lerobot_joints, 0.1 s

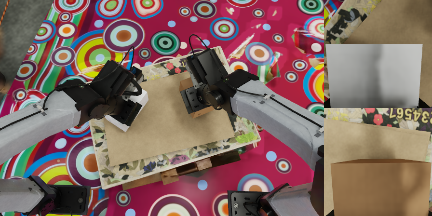R joints 34 97 62 -35 3 9, 311 -113 282, 31 14 -94, 41 -91 0, 73. L joints -38 91 56 -36 -2 -6, 273 105 283, 28 -18 -94, -52 -85 0, 73. Camera 50 -21 938, 32 2 -95, 3 -100 -2
{"right_j1.pos": 33.9, "right_j2.pos": 96.9, "right_j3.pos": 61.7, "right_j4.pos": -35.1, "right_j5.pos": 3.1, "right_j6.pos": 8.8, "right_grip.pos": 79, "left_j1.pos": -37.9, "left_j2.pos": 91.3, "left_j3.pos": 56.2, "left_j4.pos": -35.5, "left_j5.pos": -2.1, "left_j6.pos": -6.1, "left_grip.pos": 79}

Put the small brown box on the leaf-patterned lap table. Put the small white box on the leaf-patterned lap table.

{"right_j1.pos": 35.7, "right_j2.pos": 94.8, "right_j3.pos": 60.2, "right_j4.pos": -34.9, "right_j5.pos": 4.6, "right_j6.pos": 11.2, "right_grip.pos": 76, "left_j1.pos": -43.0, "left_j2.pos": 88.7, "left_j3.pos": 53.6, "left_j4.pos": -34.1, "left_j5.pos": -4.1, "left_j6.pos": -10.8, "left_grip.pos": 77}
